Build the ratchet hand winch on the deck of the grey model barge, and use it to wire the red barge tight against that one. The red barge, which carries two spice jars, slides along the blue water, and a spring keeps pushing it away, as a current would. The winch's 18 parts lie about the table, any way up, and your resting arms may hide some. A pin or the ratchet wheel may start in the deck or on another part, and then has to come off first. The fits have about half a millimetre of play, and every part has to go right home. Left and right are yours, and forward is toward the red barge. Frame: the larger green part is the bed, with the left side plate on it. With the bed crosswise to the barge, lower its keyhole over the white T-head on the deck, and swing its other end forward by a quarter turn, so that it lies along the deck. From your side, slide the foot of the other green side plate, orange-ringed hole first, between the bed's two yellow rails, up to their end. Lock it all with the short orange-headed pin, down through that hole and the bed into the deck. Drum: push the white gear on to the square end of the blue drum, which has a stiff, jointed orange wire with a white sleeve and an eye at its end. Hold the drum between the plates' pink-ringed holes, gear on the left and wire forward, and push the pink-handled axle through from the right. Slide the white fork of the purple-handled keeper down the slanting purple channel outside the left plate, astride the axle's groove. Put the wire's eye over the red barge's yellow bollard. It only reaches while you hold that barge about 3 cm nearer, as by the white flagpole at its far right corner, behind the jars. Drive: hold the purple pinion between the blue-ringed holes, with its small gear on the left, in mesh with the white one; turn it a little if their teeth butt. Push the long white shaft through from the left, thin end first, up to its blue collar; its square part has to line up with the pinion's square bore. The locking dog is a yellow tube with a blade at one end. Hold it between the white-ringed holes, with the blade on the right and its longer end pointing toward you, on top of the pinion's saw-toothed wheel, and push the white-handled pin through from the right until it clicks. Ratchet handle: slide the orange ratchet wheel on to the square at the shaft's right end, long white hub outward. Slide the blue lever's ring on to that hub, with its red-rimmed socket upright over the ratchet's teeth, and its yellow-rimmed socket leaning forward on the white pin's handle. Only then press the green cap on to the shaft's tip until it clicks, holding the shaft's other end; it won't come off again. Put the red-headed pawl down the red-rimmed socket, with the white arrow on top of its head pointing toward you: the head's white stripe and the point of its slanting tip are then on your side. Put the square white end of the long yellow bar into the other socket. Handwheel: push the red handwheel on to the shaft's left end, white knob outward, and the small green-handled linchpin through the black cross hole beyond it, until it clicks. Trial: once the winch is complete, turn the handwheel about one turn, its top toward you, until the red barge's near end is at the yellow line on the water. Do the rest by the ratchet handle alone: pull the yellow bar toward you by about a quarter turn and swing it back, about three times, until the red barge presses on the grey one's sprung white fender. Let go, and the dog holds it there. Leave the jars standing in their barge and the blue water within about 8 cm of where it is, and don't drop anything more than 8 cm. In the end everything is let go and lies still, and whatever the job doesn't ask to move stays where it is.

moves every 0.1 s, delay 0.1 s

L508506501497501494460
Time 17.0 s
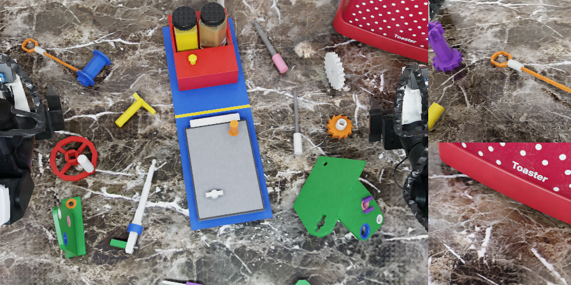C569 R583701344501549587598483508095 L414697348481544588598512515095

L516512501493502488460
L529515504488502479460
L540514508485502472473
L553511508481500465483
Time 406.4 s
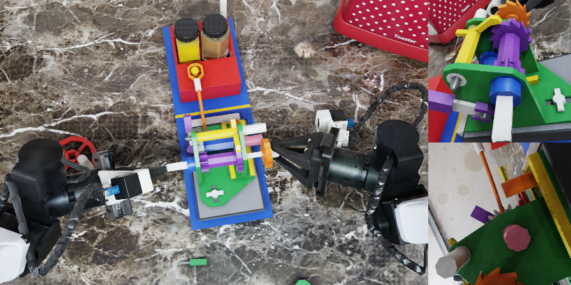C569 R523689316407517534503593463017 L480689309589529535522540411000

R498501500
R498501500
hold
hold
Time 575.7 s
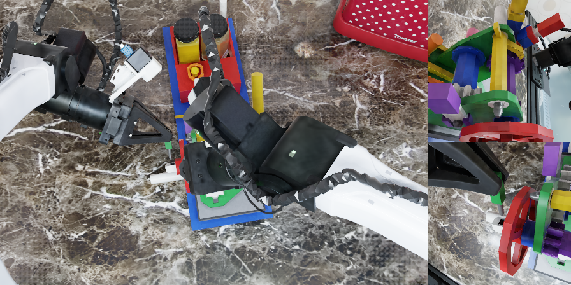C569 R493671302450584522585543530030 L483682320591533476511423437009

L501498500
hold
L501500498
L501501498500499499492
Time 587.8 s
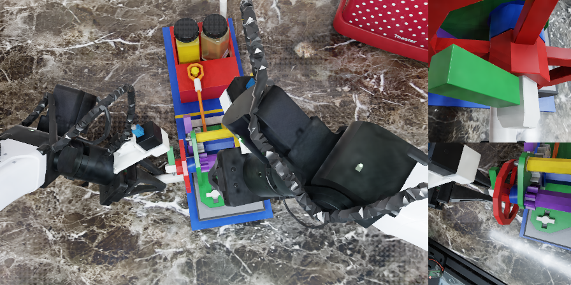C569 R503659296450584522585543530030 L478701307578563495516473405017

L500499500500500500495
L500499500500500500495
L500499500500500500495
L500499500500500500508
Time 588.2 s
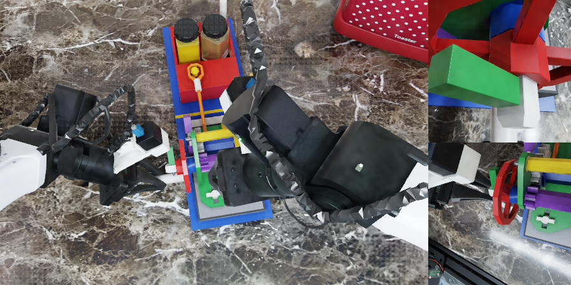C569 R503659296450584522585543530030 L478701307578563495516473405015

hold
hold
hold
L498499506
L495498511
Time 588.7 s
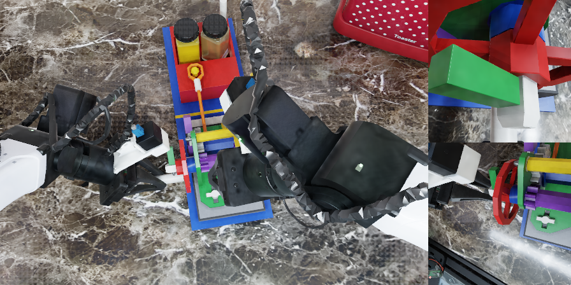C569 R503659296450584522585543530030 L478701307578563495516473405015

L494494518499500500500
L494491523499500500500
L495484524
L496478521
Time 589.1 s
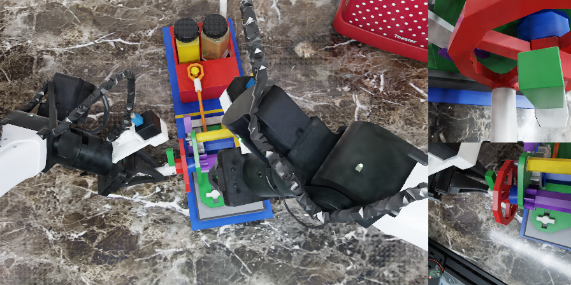C569 R503659296450584522585543530030 L477700311577564494517471406015

L497472514
L499468508500501497500
L502468498499501497500
L504466491499501497500
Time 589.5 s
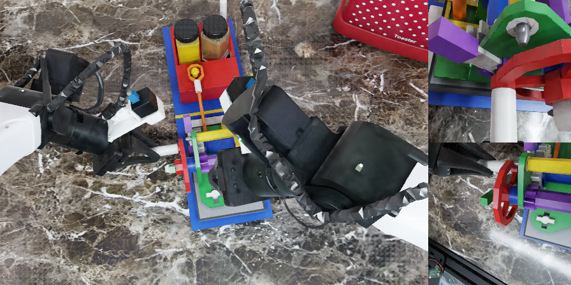C569 R503659296450584522585543530030 L476694317576565496518473406015

L505466484500501496500
L506467479500501496500
L507475472499501497500
L508484468498501497500
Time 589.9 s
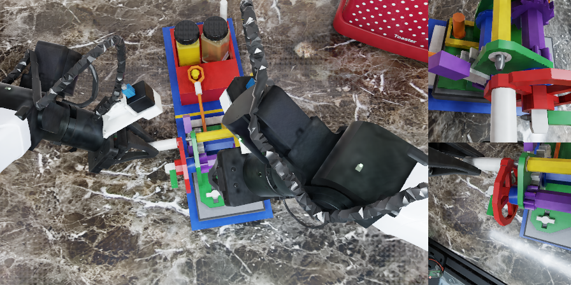C569 R503659296450584522585543530030 L477685315577564499518476405015

L508495467497501497500
L508503468498501497500
L507512472498501498500
L507519474498501498500
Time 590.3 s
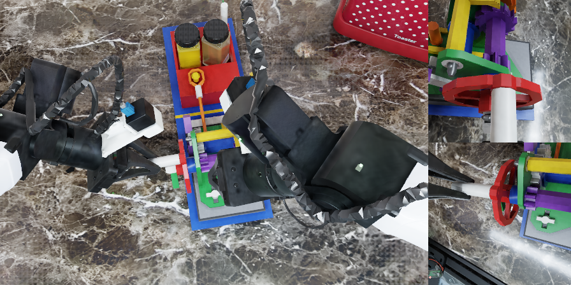C569 R503659296450584522585543530030 L478682307578563499518477404015

L506526482498502499500
L505531488
L502532499
L500532507
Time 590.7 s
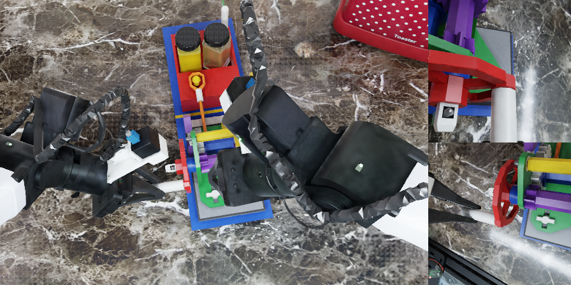C569 R503659296450584522585543530030 L479688299578562496515474405015

L498528511501499500500
L498523512501499500500
L498514510
L498509508
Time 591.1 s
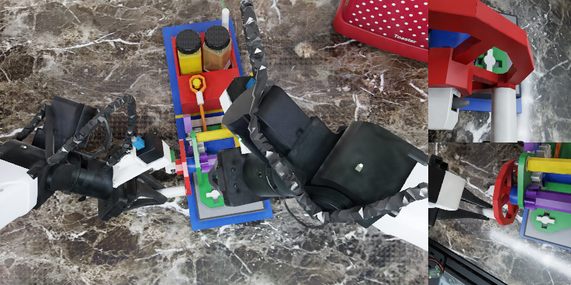C569 R503659296450584522585543530030 L479696300578563494516471406015

L499506506
L499505506
L499505505
L499504506
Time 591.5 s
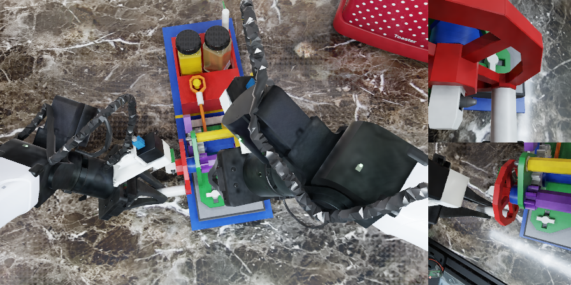C569 R503659296450584522585543530030 L479697300578563494516471406015

L499504505
L499502504
L499501502
hold
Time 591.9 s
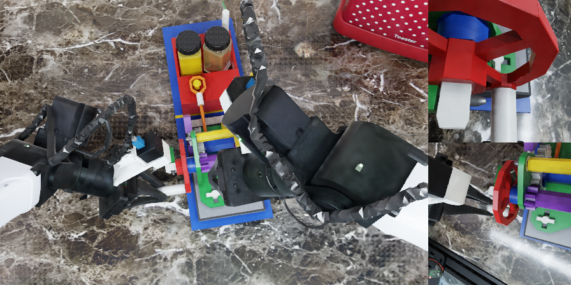C569 R503659296450584522585543530030 L479698301578562495516473405015

hold
hold
hold
R504500504501502500500 L500499500500500500516
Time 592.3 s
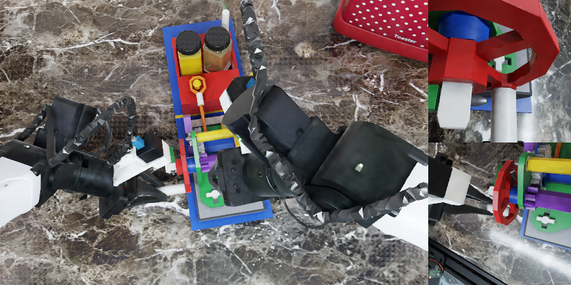C569 R503659296450584522585543530030 L479698301578562495516473405015

R508501509502504500500 L500500500500500500516
R517501516502507501500 L498499498499501501510
R523500521504510501500 L497499495
R534500526505514501500 L493497493497502501500
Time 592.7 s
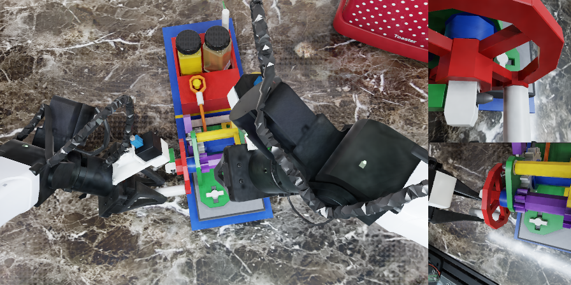C569 R506660298451584524586543526030 L479698302578562496516474405031

R540501529506516501500 L490494491496502501500
R550504532507520501500 L486486494496500500500
R556505533507522500500 L484477499497499499500
R559507530508523500500 L494460513499494496500
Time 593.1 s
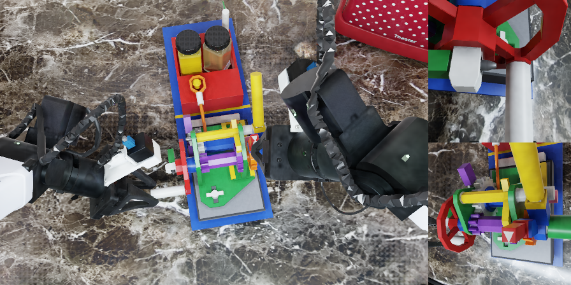C569 R520662306456582536589544510030 L475698301577564495518471406031

R560507527508523499500 L505447527501489493500
R557508521507522499500 L523428541503484487500
R554507517507521498500 L534416546502481481500
R548507513506519498500 L543414543500482474500
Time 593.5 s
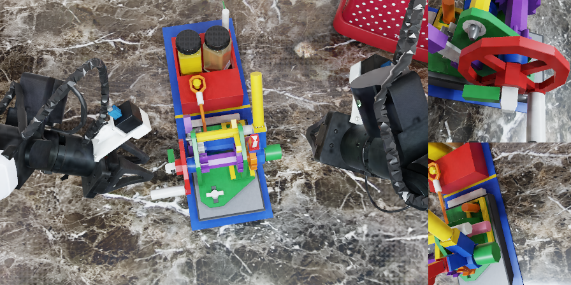C569 R540666313467580550590543489030 L475685311580560507528472408031

R543507509505517498500 L548414540499484469500
R536505507505514498500 L546427534498488467500
R530504505504512498500 L543436530499492467500
R523503504503509498500 L539454525499496469500
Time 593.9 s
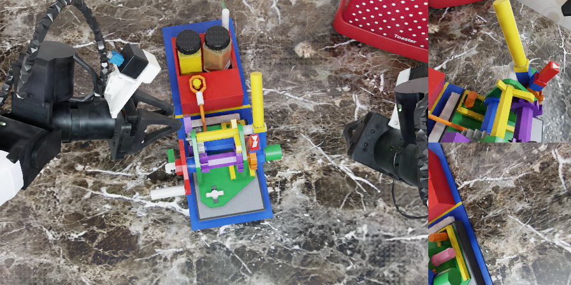C569 R553669315478579557587543475030 L488666323590539522536465414031

R518502504503507498500 L535472519497499471500
R512501503502505499500 L530487511496502474500
R507500503502503499500 L526491506497504476500
R504498503 L522492500499505479500
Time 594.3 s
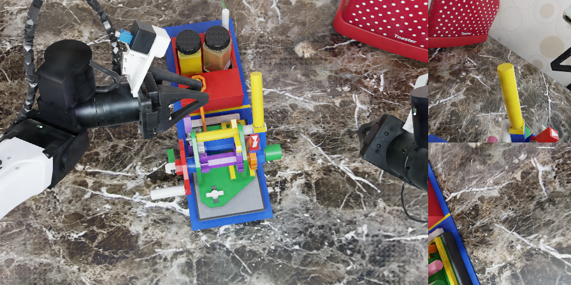C569 R558671315482578560585543470030 L497664331595518524530451418031

R503498503 L518493495500505481500
R503498503 L515494491500505484500
R503498503 L512495490500505487500
R503499502 L509496490500505490500
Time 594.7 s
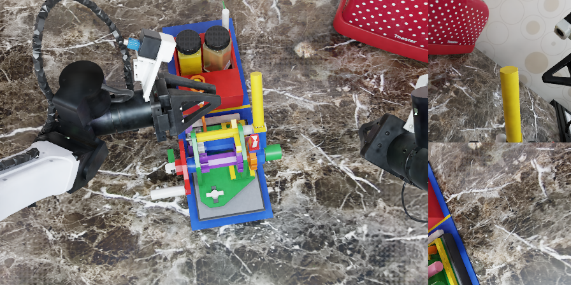C569 R558671315482578560585543470030 L502668331597505522521443421031

R502499502 L508497491500504493500
R502500501 L507496492500504495500
L506495493501503497500
L505495494501503498500
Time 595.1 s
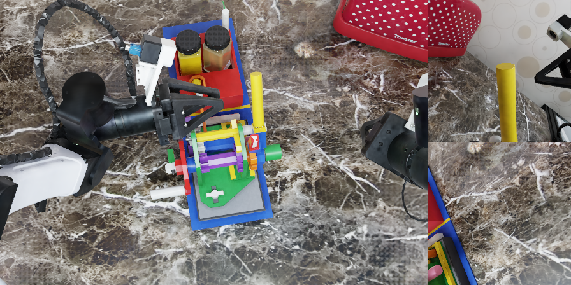C569 R559670316483577561585543469030 L503669330598499520516441421031

L505496494
L505497494
L505497495
L504497496
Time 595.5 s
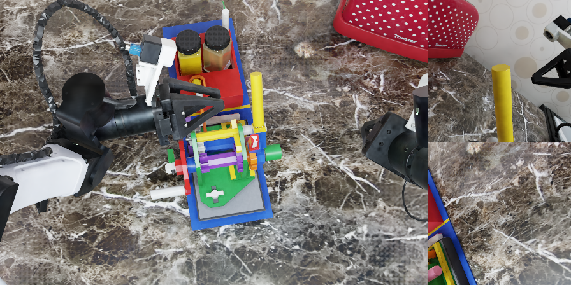C569 R559670316483577561585543469030 L503668329598498519514441421031

L503498497
hold
hold
hold
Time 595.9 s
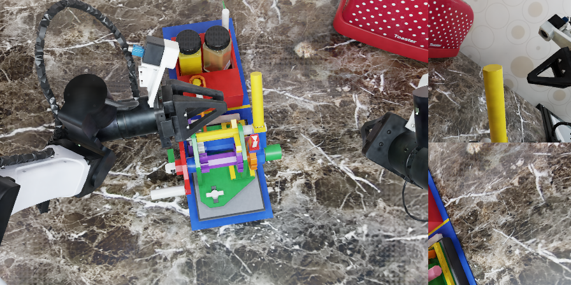C569 R559670316483577561585543469030 L504668328598498517513441420031

hold
L506501504498498500500
L511501508495497500500
L519501510494497500500
L524499514493496500500
L525498515495496500500
L525499514496496500500
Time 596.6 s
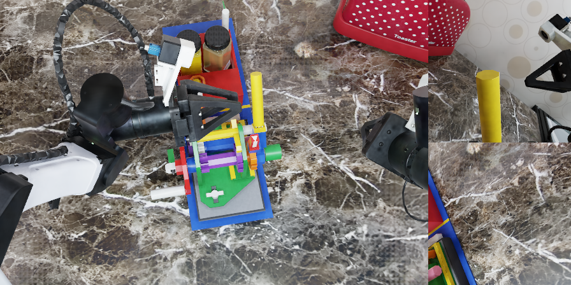C569 R559670316483577561585543469030 L510668328599498516511438423031

L521501513497496501500
L518501512498497501500
L513500511498497501500
L511500510499497501500
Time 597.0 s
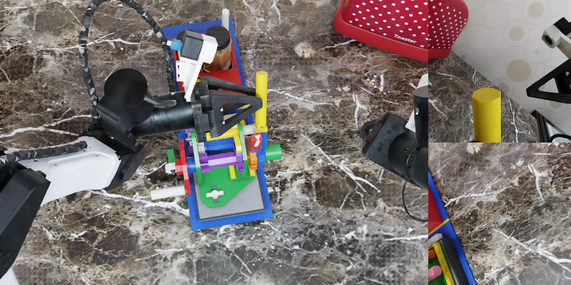C569 R559670316483577561585543469030 L517668330599498516511437423031

L507500508
L505500507
L502500507
L502500506
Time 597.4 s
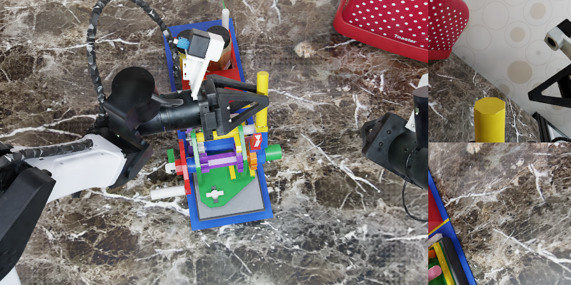C569 R559670316483577561585543469030 L519668330599498517512436424031

L502500506
L502500506
L501500506
L500501504
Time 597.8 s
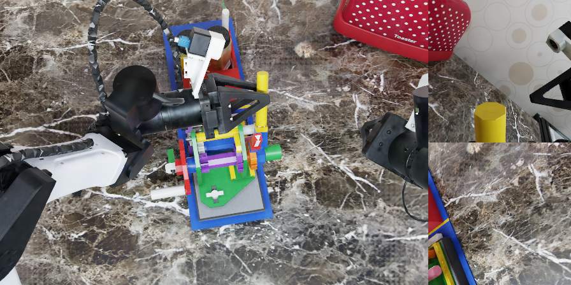C569 R559670316483577561585543469030 L520667331598498518513436424031

L500502502
hold
hold
hold
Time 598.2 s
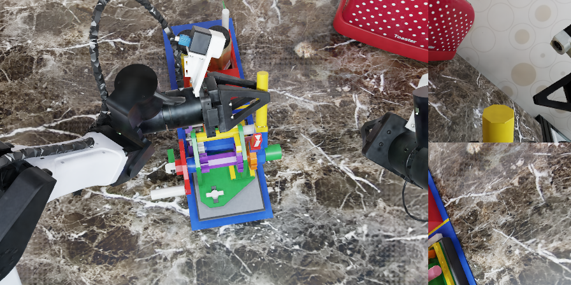C569 R559670316483577561585543469030 L520668332598499519514436425031

hold
hold
L500499500500500499468
L500499500500500499468
L500499499500501499485
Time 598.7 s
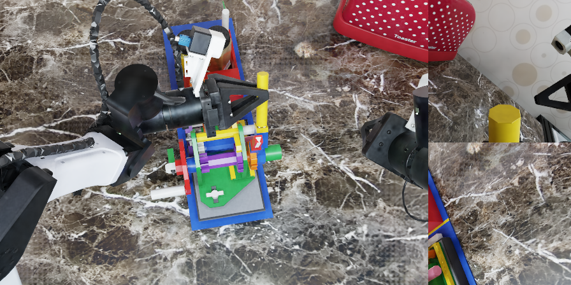C569 R559670316483577561585543469030 L520668332598499520515436425015

L500497498500501499486
L500497498500501499486
L500497499
L500497499
L500497499
L500497499
L500497499
L500497499
L500497499
L500498499
L500498499
L500498499
L500498499
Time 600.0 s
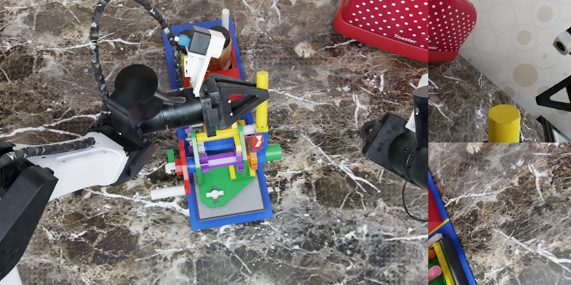C569 R559670316483577561585543469030 L520668333598499520515436425015

L500498499
L500498499
L500498498503500500490
L500497497505500501490
L501496495509500501490
L501495493512500502490
L502492488519499503490
L502490485525497505490
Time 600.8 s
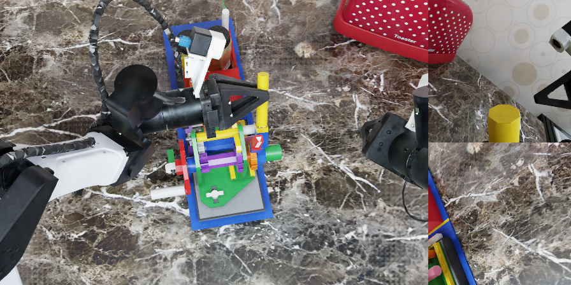C569 R559670316483577561585543469030 L520668332598498518514440421015

L503487475536496506490
L504487470543495508490
L505489463550494509490
L506492459555494509490
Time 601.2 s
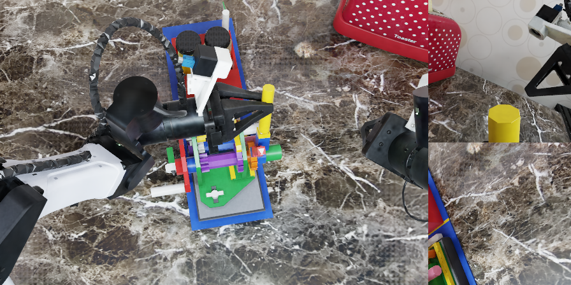C569 R559670316483577561585543469030 L521664324598497517515468407015

L506498458557494509490
L506502457558494509490
L506508459556494508490
L506512461553494508490
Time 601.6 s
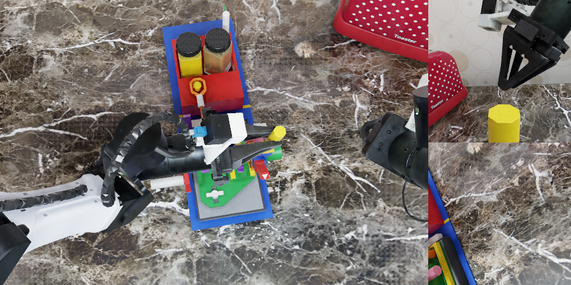C569 R559670316483577561585543469030 L523663311599496516516519403015

L505515467547495507490
L504516472541496506490
L503516478533497505490
L502517482527498505490
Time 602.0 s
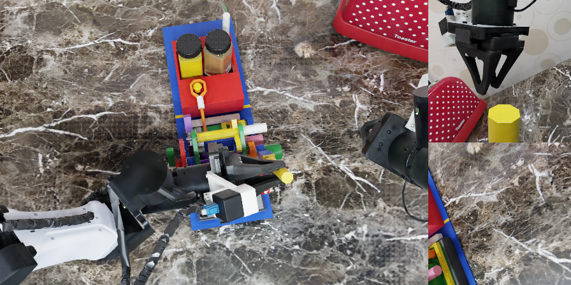C569 R559670316483577561585543469030 L525666300599496515515558420015

L501516486520498504490
L501515489514498504490
L500512493507499503490
L500510496502499503490
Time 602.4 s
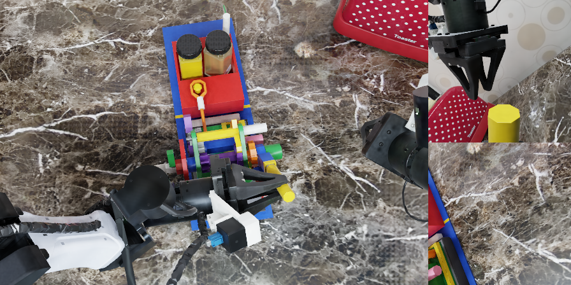C569 R559670316483577561585543469030 L526669297599496514513571431015

L499508500494500502490
L498506504487500502490
L497500510476501501490
L496496515467502500490
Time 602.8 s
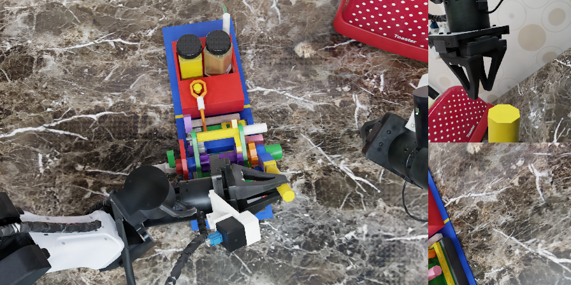C569 R559670316483577561585543469030 L525669297599495514514568428015

L496493522457503499490
L495491527450503498490
L494492533445503497490
L493494537443503497490
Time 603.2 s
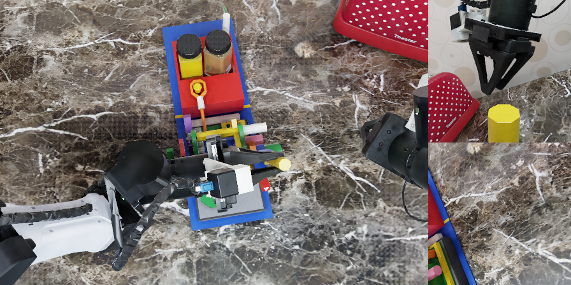C569 R559670316483577561585543469030 L524663305599494515516537409015

L493500539443502496490
L494505540444502496490
L494519540447501498490
L495523539450500498490
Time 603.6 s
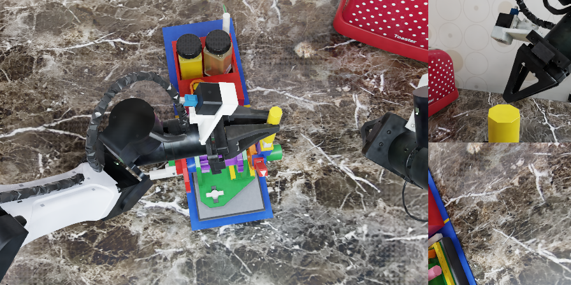C569 R559670316483577561585543469030 L522658318599492515514488402015

L495526532458500499490
L496526526463500500490
L497525518471500501490
L498524513477500502490
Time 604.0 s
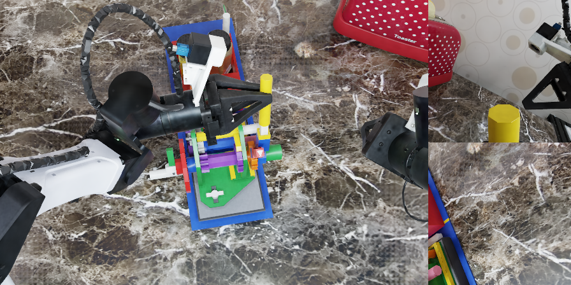C569 R559670316483577561585543469030 L520661329598494518513453413015

L499522509483500502490
L500521507487500503490
L500519504490500503490
L500518502492500504490
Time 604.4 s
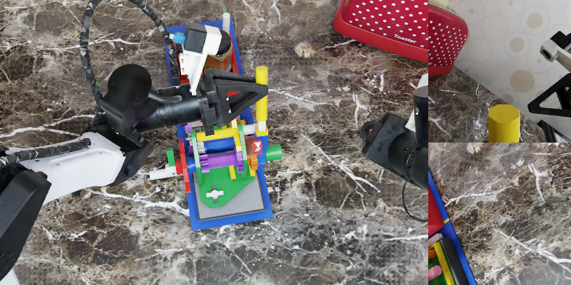C569 R559670316483577561585543469030 L519663332598494520513442420015

L501517501494500504490
L501516501494500504490
L501517501494500504490
L501516500495500504490
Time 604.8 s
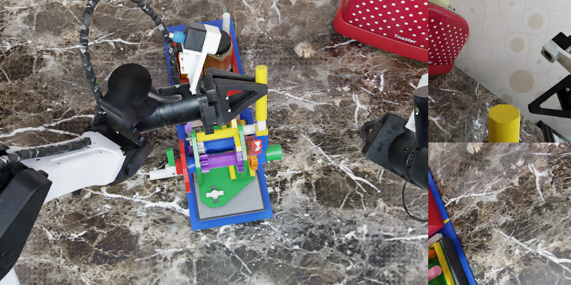C569 R559670316483577561585543469030 L519663333598494520513441421015

L501516500495500504490
L501516500495500504490
L501515500496500504490
L500515499496500503490
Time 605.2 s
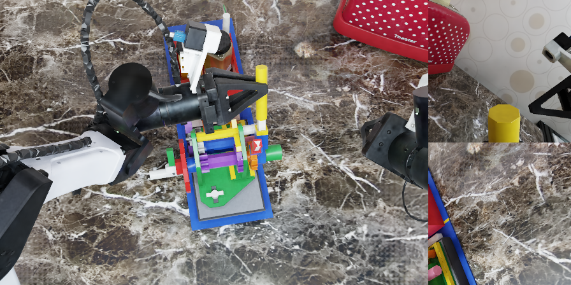C569 R559670316483577561585543469030 L519664333598495520513440421015

L500514499496500503490
L500513499496500503490
L500512498497501503490
L500508497
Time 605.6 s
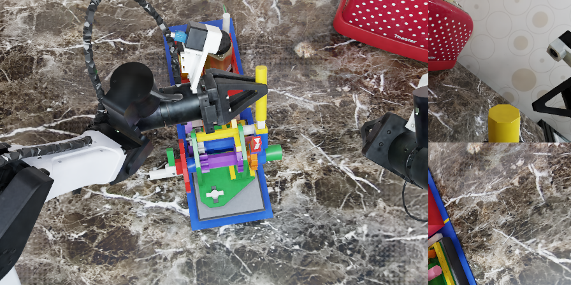C569 R559670316483577561585543469030 L519666333598497520514438423015

L500502497
L499499498
L499499498
L499499498
L499499498
